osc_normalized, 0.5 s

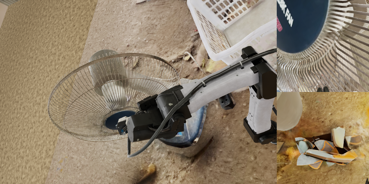R 274 -271 319, 49 1 -87, 1 -100 -1, 92. L -106 454 415, 7 96 -29, 62 18 77, 0. Camera -25 -241 1067, -6 75 -66, 45 -57 -69

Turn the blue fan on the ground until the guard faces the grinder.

[0.000, 0.000, 0.000, 0.000, 0.000, 0.000, -1.00, 0.344, 0.059, -0.005, 0.117, 0.006, 0.060, 1.00]
